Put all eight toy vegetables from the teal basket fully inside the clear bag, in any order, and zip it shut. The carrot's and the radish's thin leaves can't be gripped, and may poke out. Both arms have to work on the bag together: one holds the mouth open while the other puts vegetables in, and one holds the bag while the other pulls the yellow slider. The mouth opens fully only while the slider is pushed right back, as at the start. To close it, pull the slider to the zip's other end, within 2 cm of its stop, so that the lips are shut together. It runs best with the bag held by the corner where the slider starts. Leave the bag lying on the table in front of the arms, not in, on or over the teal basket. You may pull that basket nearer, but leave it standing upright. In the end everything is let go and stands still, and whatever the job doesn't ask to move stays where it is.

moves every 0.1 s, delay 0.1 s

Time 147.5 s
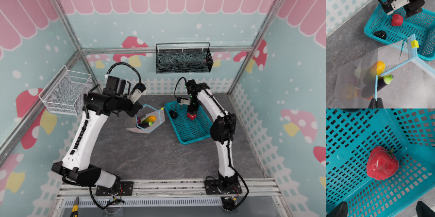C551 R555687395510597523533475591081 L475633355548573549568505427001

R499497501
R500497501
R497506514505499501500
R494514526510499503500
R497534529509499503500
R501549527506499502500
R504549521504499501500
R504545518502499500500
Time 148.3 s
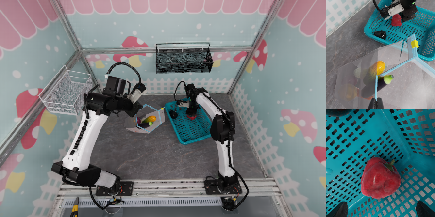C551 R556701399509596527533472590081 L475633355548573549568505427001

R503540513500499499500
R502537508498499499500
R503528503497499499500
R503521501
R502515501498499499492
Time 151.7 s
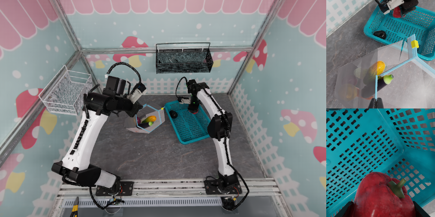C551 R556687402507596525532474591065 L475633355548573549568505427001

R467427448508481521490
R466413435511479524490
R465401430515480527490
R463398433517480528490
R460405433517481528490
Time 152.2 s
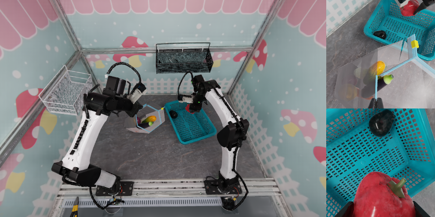C551 R546664381478593530519473594065 L475633355548573549568505427001

R457412431515481527490
R456421435516482526490
R456424439517483526490
R456434445514485524490
R453439451512487524490
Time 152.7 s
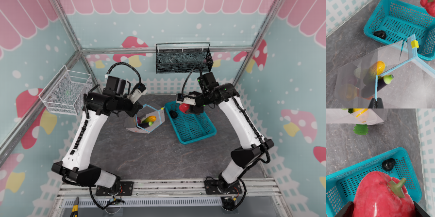C551 R530639360448577536507461592065 L475633355548573549568505427001

R448449458510490522490
R445456463508492521490
R441463463507493519490
R439465463506495517490
R441466464506495515490
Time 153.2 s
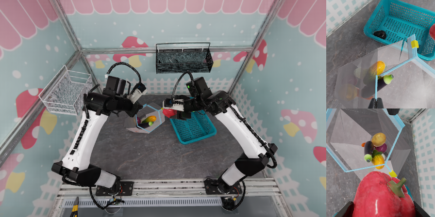C551 R506632345430566529498458591065 L475633355548573549568505427001

R443467468507495513490
R455477487507498512490
R465483501508501513490
R480495510507503511490
R487509513504503508490
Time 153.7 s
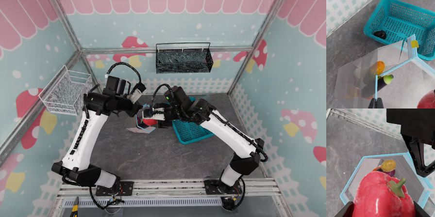C551 R487636338425562525493456589065 L475633355548573549568505427001

R495509510503503505490
R499502506502503505490
R500488503503503506514
R502481502504503507512
R502478501504503507508
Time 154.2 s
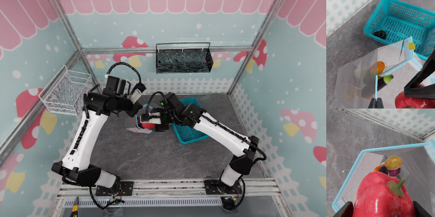C551 R484646340427565524492458590076 L475633355548573549568505427001

R503478501503502507500
R503479500503502507500
R503479500503502507500
R504480499503502506500
R505482498503502505500
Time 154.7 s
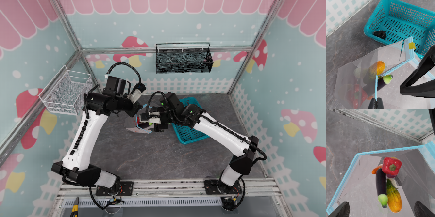C551 R484645341426563525494457590076 L475633355548573549568505427001

R505483498502501504500
R504489499502500503500
R501497500
hold
R499503499
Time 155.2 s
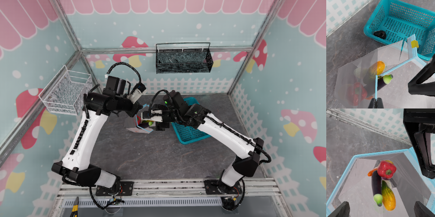C551 R485640340424559528497454589076 L475633355548573549568505427001

R499502499
R499502499
R499502499
R499502499
R499502499
hold
R500502499
hold
R509499491497499497500
R518496483495498495500
R535491484491499495500
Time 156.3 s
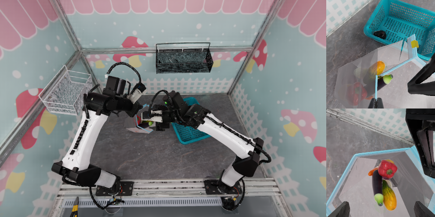C551 R486642340425561526496456590076 L475633355548573549568505427001

R549481489490501497500
R562482507488505499500
R568491519486508499500
R570505527484510497500
R567513528482510496500
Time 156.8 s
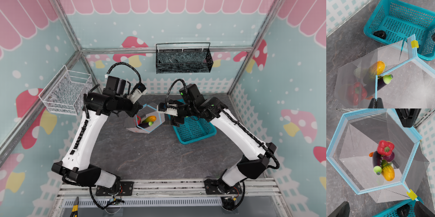C551 R510639348431566528507468594076 L475633355548573549568505427001

R566516532482511495500
R565519539483512495500
R556526543482514496500
R548531543481515498500
R535535539478517500500
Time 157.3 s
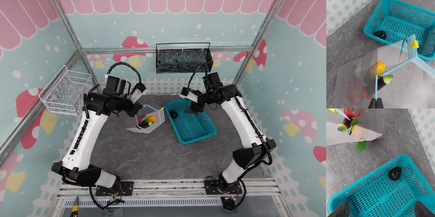C551 R537645370442575532530483594076 L475633355548573549568505427001

R527537538477520501500
R515541536474524502500
R508545536473528503500
R498553534472530502500
R492560533471530501500
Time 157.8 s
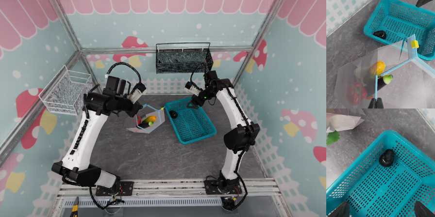C551 R543660385448581527552505585076 L475633355548573549568505427001

R486564533473527500500
R482564533476523499500
R482550525483515498500
R485535518489509498500
R492517505493505498500
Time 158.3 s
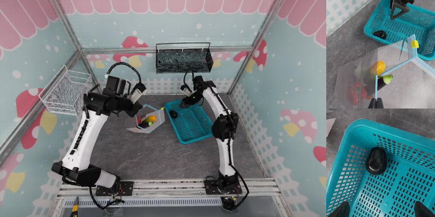C551 R538685401454587517573527562076 L475633355548573549568505427001

R497507497495503499500
R499504492495501498500
R500504492495501498500
R500504492495500498500
R499505492495500498500
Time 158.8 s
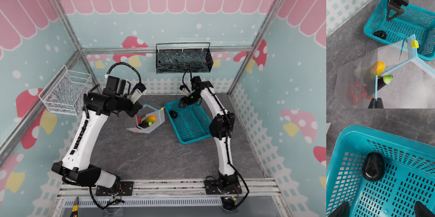C551 R537686402454587517575527561076 L475633355548573549568505427001

R499505494496500498500
R499507495496500498500
R500507497497500499500
R501504499
hold
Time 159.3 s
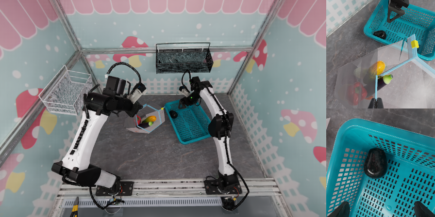C551 R537687400456589514575528560076 L475633355548573549568505427001

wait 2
R494502512505505502500
R487505524509510503500
R476518522509513503500
R467518517510513504500
R465518509509508503500
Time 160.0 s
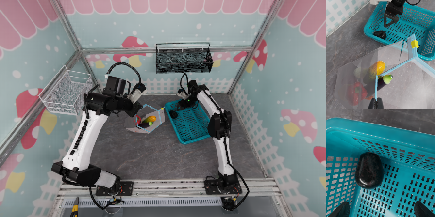C551 R532700402458590515581529551076 L475633355548573549568505427001

R467515508509504503500
R477509512509502503500
R487510513506502502500
R495510514505501501500
R498515513503501501500
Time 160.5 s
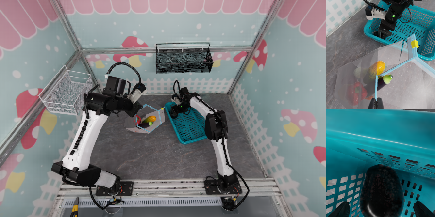C551 R524708402458589519582528550076 L475633355548573549568505427001

R499516510
R500513509501501500500
R497505505502501500492
R494501502502501500492
R495499502502500501484
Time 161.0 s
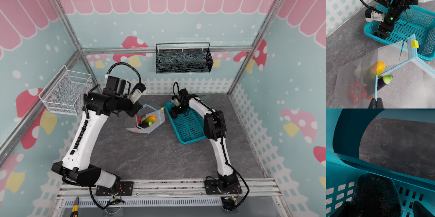C551 R523712402458589518582528550071 L475633355548573549568505427001

R496499503502500501484
R497499503502500501484
R498499504502500501484
R498499504502500501484
R499499504502500500484
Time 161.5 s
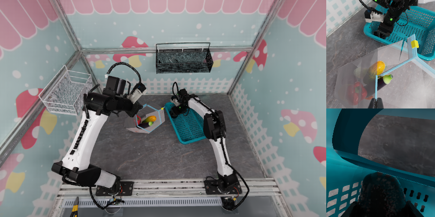C551 R523712402458589518582528550054 L475633355548573549568505426001

R499499504502500500492
R499499504502500501492
R499499503502500500492
R499499503
hold
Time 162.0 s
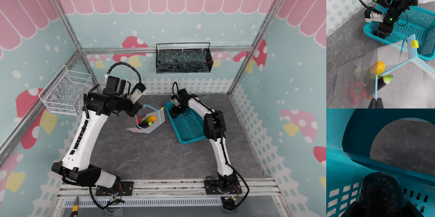C551 R522712403458589519582528550054 L475633355548573549568505427001

hold
hold
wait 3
R505492488495500498490
R510483476490500496490
R514459470488500496490
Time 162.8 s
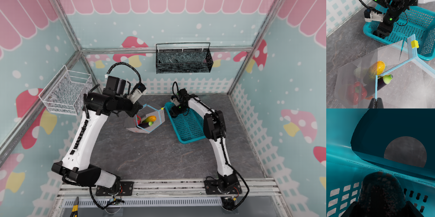C551 R523712402459589518582528549054 L475633355548573549568505427001

R517436468488500496490
R514414481497502500490
R513405490504504502490
R517411479506508503490
R520415467506512504490
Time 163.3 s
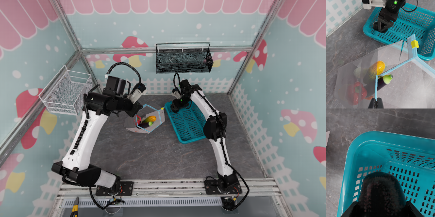C551 R524685400458588521583527549054 L475633355548573549568505427001

R528424446502515503490
R530423438502516503490
R531424436503517503490
R529427435502517502490
R520433439503518503490
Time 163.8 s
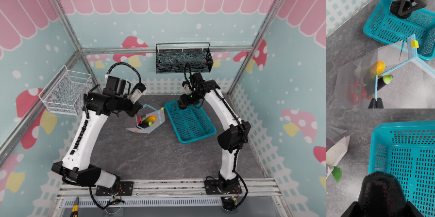C551 R533659382460586532589528536054 L475633355548573549568505426001

R513438443504519503490
R502445448504519505490
R494449451505520507490
R483452459506520512490
R476455464507520516490
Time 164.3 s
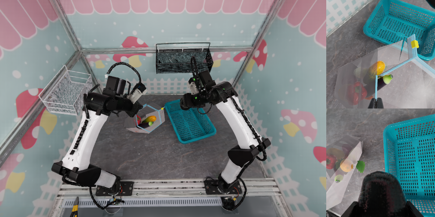C551 R529636360462580547592532521054 L475633355548573549568505427001

R468466466506520516490
R461473469506520516490
R450479468506517515490
R444483470506514515490
R440483475506508513490
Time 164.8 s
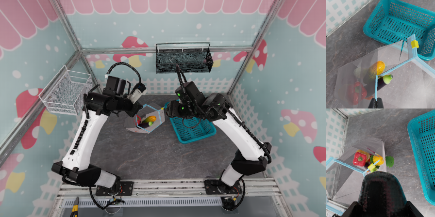C551 R510629343456572554589544513054 L475633355548573549568505427001

R437482482505502511490
R446487498506501511490
R458495509506501512490
R479514517504503506490
R487526520503503503490
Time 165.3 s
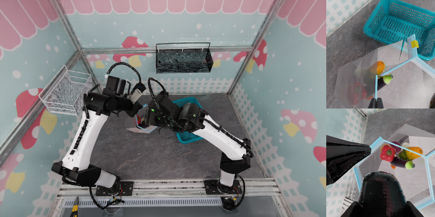C551 R485633337449567555585551516054 L475633355548573549568505426001

R499520516502503501490
R506507512503503502490
R509487509504503505514
R509480507504502506512
R509478506504502506508
